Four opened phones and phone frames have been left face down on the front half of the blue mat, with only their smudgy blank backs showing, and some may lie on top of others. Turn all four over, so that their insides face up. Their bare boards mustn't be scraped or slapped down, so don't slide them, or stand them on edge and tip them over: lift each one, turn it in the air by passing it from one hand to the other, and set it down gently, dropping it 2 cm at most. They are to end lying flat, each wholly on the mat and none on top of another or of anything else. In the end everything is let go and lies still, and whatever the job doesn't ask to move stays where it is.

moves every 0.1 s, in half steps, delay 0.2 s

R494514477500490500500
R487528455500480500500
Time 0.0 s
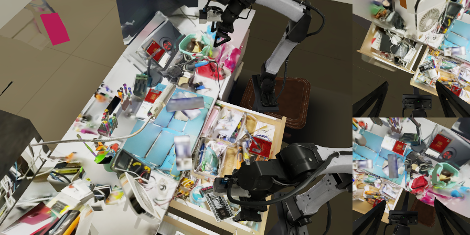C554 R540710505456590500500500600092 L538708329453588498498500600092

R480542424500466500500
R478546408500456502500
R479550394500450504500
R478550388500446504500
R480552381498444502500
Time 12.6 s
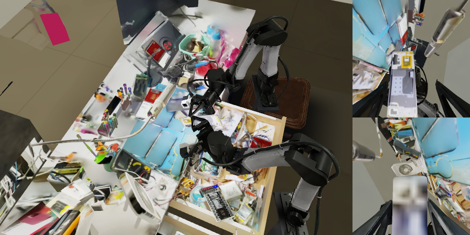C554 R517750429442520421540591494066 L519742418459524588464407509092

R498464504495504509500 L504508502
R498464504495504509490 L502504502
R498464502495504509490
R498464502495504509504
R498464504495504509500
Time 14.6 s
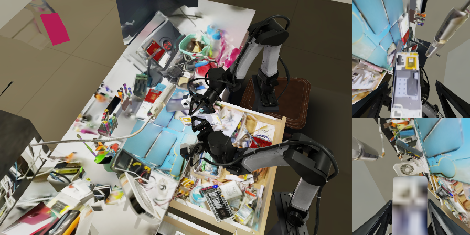C554 R516748429441519421539592493066 L519744419459525588462408509092

L514504521
R500498500500500500490 L512502521
L510500517500498498500
R500500500500500500504 L508498515
L501498508
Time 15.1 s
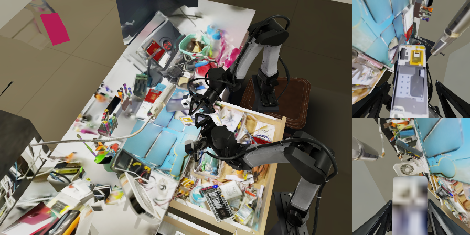C554 R516748429441519421539592493066 L524745425462527588457410509092

R498500500500502500490 L498496504
L496496500500498502468
R500500500500500500504 L496496500500498502468
L498496500500498502485
R500500500500500500490 L496496500502498502491
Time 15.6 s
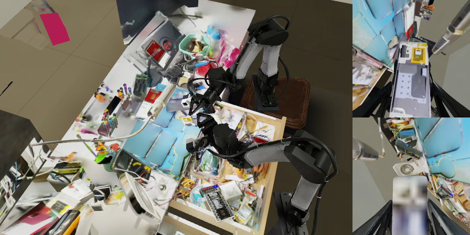C554 R516748429441519421539592493066 L525745426461528588457410509072

L498496500500498502491
R500500500500500500504 L498496500500498502492
L498494500
R500500500500500498490 L498496500
L498494500
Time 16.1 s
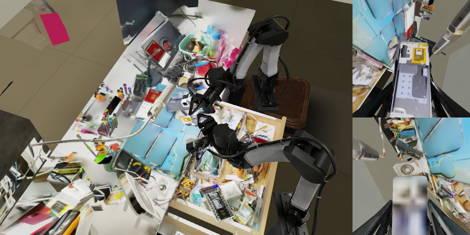C554 R516748429441519422539592493066 L525745426461528588457410509069

R500500500500502500504 L498496500
L498494500
R500500500500500498490 L498494500
L498494500
R500500498500500500504 L498494500
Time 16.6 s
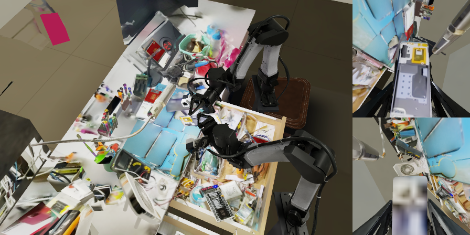C554 R516748429441519422539592493066 L525745426461528588457410509069

L498494500
R500500500500500498490 L498494500
L498494500
R500500500500500500504 L498496498
L498494498
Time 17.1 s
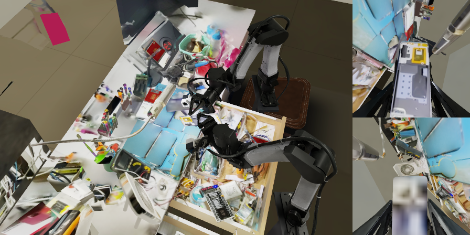C554 R516748429441519422539592493066 L525745426461528588457410509069

R500500500500500500490 L498494498
L498494498
R500500500500500500504 L498494498
L498494498
R500500500500500500490 L498494498
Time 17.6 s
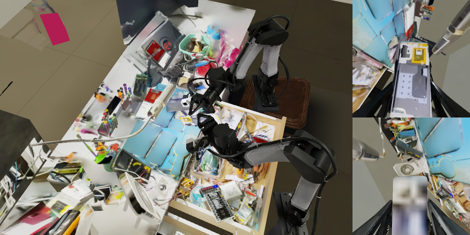C554 R516748429441519422539592493066 L525745426461528588457410509069

L498494498
R500500500500500500504 L498496498
L498496498
R500500500500500500490 L498496498
L498496498
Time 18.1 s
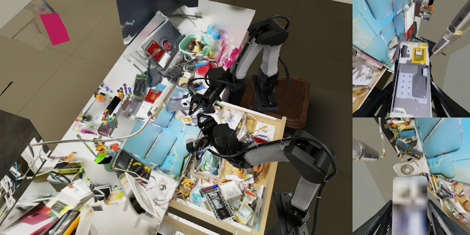C554 R516748429441519422539592493066 L525745426461528588457410509069

R500500500500500500504 L498496498
L498496498
R500500500500500500526 L498496498
R500500500500500500526 L498496500
R500500500500500500514 L500496500
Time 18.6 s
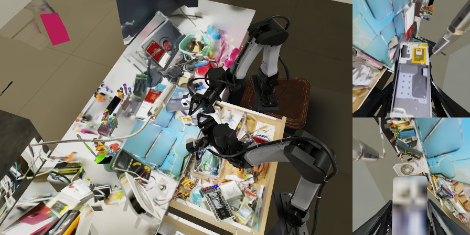C554 R516748429441519422539592493071 L524745426460528587457410509069

L504494502
L506494503
L506494503502506500490
R508500523504500502500 L506494503502506500490
R517500547510500503500 L506494503502506500490
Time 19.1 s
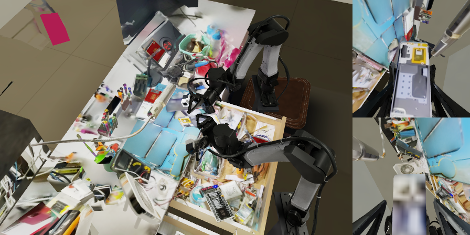C554 R516748429441519422539592493090 L523746426458528586457410509069

R520500558523496508500 L497500492492508505490
R512492559532492517500 L490506481483510510490
R505492546543486524500 L478506478472516521490
R498496536549484529500 L464492480465522534490
R485486528556482536500 L454488485460528542490
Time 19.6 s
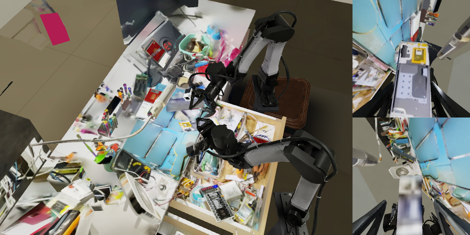C554 R519752438442531425543590505090 L523751423459537583455412517069

R473474527561480544500 L454496487453530547490
R467472532565482548500 L450510487449532548490
R464476538569484547500 L446526485446530546490
R462482544571486545500 L442534480444528544490
R463482546571486545500 L439534476442528544490
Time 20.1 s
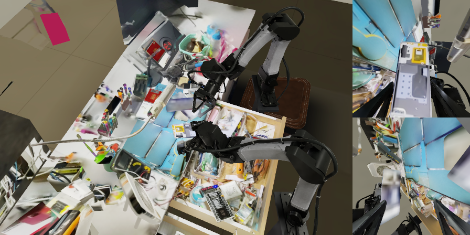C554 R521757443448554433533584542090 L516753418461555574475416549069

R465484550571486543500 L437532472440526544490
R466484556573486541500 L434532469440526544490
R470486561572486539500 L436532462440524542490
R471486565574486539500 L437532458438524539490
R473488573574484537500 L439532454438522539490
